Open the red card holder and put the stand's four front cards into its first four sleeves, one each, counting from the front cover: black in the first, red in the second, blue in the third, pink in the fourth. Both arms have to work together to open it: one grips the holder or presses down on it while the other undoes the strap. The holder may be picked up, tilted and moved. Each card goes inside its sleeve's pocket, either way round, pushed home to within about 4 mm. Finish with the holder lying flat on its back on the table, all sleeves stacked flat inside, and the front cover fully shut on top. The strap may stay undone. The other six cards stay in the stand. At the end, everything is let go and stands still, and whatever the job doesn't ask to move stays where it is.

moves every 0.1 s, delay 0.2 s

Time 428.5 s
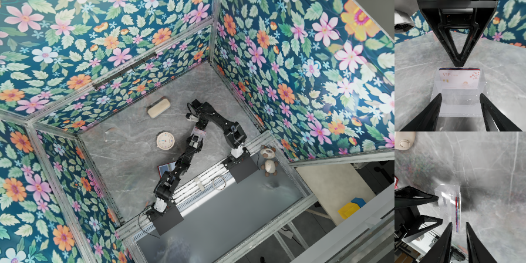C578 R509825324490596472539529588026 L503834314535538585592502461067

L502488503503500499500
L501488503503500498500
L501488504504500498500
L501488504504500498500
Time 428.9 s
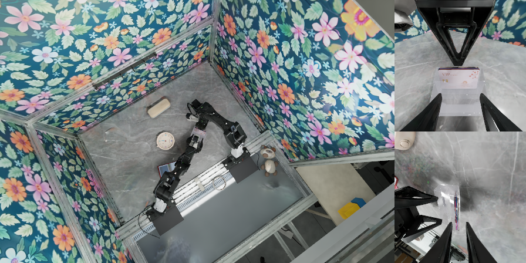C578 R509825324490596472538529588026 L503834313536539585592502460067

L502488504504500498500
L502489504504500498500
L502489504504500498500
L502489504504500498500
L502489503504500498500
L501489503504499498500
L501489504504499498500
L500490504503499499500
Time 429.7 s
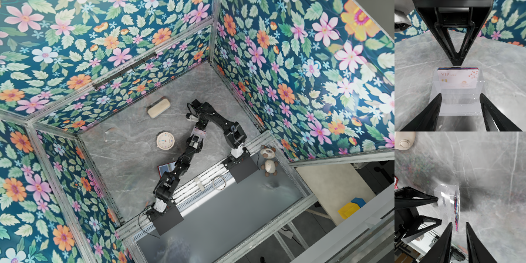C578 R509825324490596472538529588026 L503834313536539584592501460067

L500492503503499499500
L500493503
L500494502
L499496502
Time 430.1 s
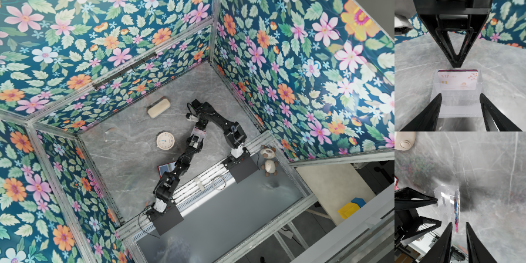C578 R509825324490596473538529588026 L504833313537538585592501460068

L500497501
L500499501
hold
hold
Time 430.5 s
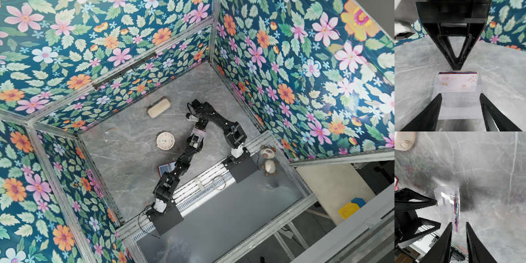C578 R509825324490596473538529588026 L504832313537536586592501460068

R500504498
R501507497
R500513495
R499519493
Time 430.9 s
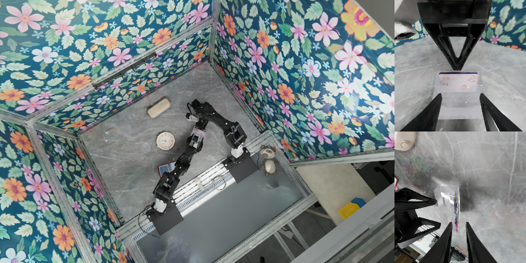C578 R509825324490596473538529588026 L504832314537536586592501460068

R498523492 L500501501
R497525493 L499501501
R497519497
R498519497 L500502501
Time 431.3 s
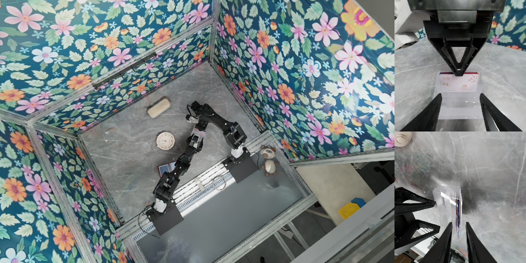C578 R509828322491596473537529588026 L503832314536536586592501461068

R498519497 L500502501
R499519495 L500502500
R500519494 L500503500
R500519495 L499504500
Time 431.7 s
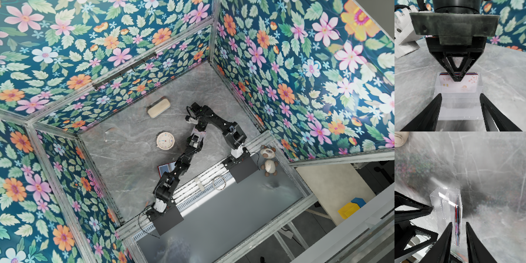C578 R508831322489596474537528589026 L504831314536536586592501461068

R500520495 L499504500
R500519495 L499504500
R501517497 L499505500
R503516498497502498500 L499505501
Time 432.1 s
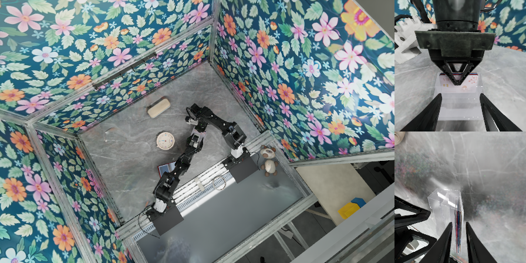C578 R507833321489596475537528589026 L504831314536536586592501461068

R504515499497502498500 L499505500
R505516499497502498500 L499506500
R504516498497501498500 L500506499
R504515497497501498500 L500505499
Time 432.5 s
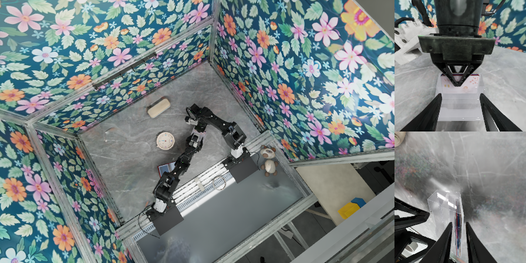C578 R507833322488596475536527589026 L503831314536535586592501461068

R505515497497501497500 L500503499
R505515497496501497500
R505515497496501497500
R504513497497501498500
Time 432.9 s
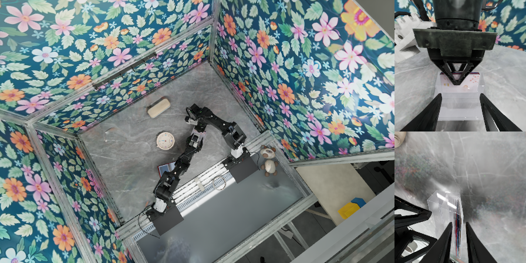C578 R507834322488596475536527589026 L503832314536536586592501461068

R503509498
R500503499
hold
hold
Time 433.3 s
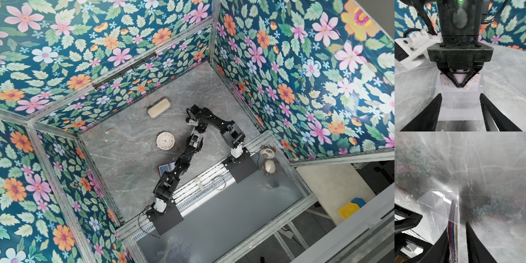C578 R508837321490596473538529588026 L503832314536536586592501461068

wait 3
L500504500
L500508500
L500510500
L500510500
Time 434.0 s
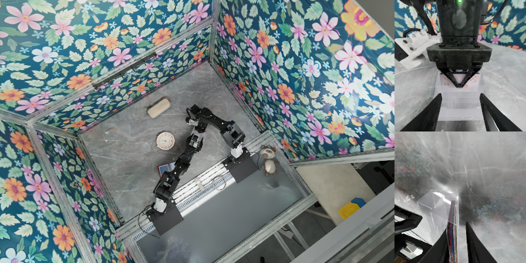C578 R508837321490596473537529588026 L503832314536536586592501461068

L500507500
L499507499
R501500502 L499507499
R502500504 L499507498
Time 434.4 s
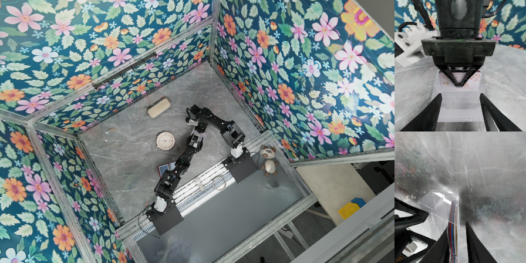C578 R508837321490596473538529588026 L503834315536535586592501461068

R502498504 L499507498
R502496504 L499507498
R502493506 L499507498
R503489507 L499507498
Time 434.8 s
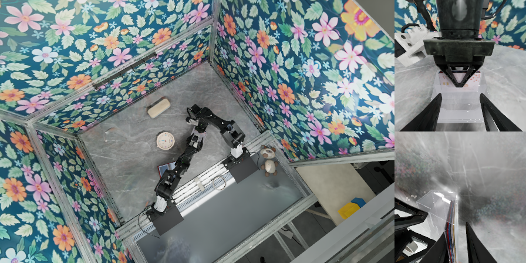C578 R508837321489595472539530587026 L503834315537534587592501461068

R502486508 L499507498
R502485509 L499507498
R502485509 L499507498
R503485509 L499507498
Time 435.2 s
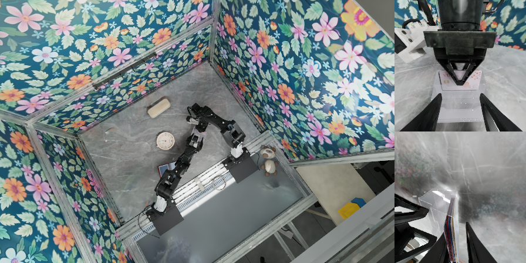C578 R508836322489595471539531587026 L503834315537534587592501461068

R502488507502498499500 L499507498
R502489506502498499495 L499506498
R502490506503498500495 L499507498
R502492505503498500492 L499506498
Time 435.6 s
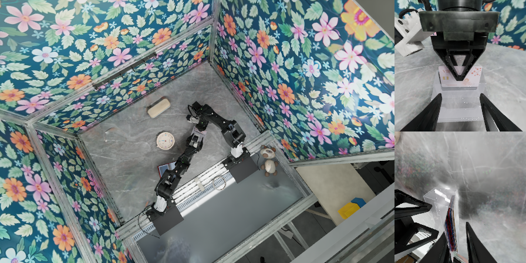C578 R509833323489595471539531586025 L503834315537534587592502461068

R501493504503498500492 L499506498
R500493503504498499492 L499506498
R499493502505498499493 L499506498
R499493502502498500494 L499506498
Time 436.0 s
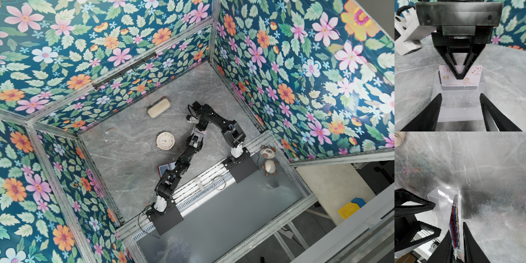C578 R509832322489594469539533586015 L503834315537534587592502461068

R499493502500499502495 L499506498
R499493504500499502495 L499506497
R498493503500499502495 L499506498
R498493503501499502495 L499506497
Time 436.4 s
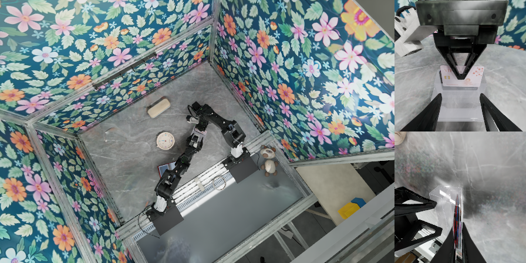C578 R509832322489594468538534586010 L503834315536534587592502461068

R498493503501499501506 L499506498
R498493503 L499505498
R498493503 L499505498
R498493503 L500505498
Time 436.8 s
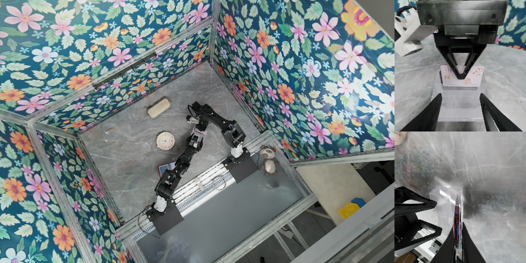C578 R509832322489594468538534586010 L503834315536534587592502461068

R498494503 L499505498
R498494503 L499505498
R498494502 L500505498
R498495501 L500505498
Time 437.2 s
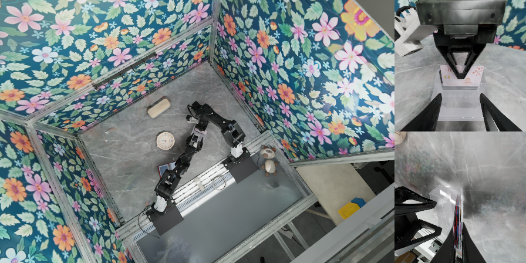C578 R509832322490594468538534586010 L503834315536533587592502461068

R498496501 L500505498
R498497500 L499505498
R498497500 L499506498
R498497500 L499506498
R498497500 L500506498
R499497500 L500506498
R499497500 L499506498
R499497500 L499506498
R499497500 L499505498
R499498500 L500505498
R499498500 L499505498
R499498500 L499505498
R499498500500500502509 L499505498
R499498500 L500505498
R499498500 L500505498
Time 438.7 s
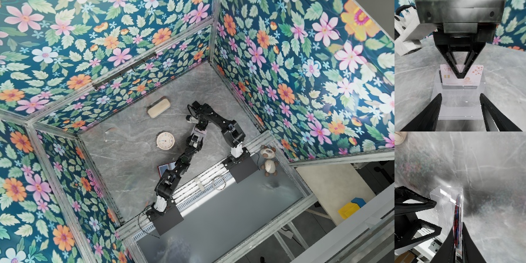C578 R509831322490594468537533587010 L503834315537533587592502461068

L499505498
R499502500 L499505498
R499502500 L499505498
R499502500 L500505498
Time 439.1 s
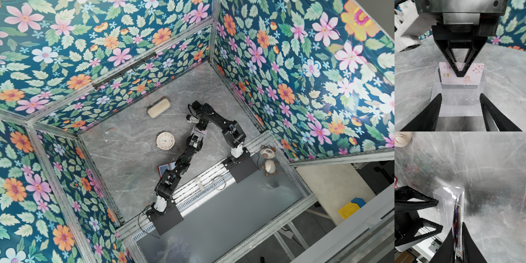C578 R509830322488594468537534587011 L503834315537533587592502461068

R499502500 L499505498
R499502500 L499505498
R499501500 L499505498
R500500501 L500505498
L499505498
R500499501 L499505498
R500498501 L499505498
R500497502 L499505498
R500496502 L499505498
R501495502 L499505498
R501496502500501499509 L499505498
R501497502 L499505498
R501498502 L500505498
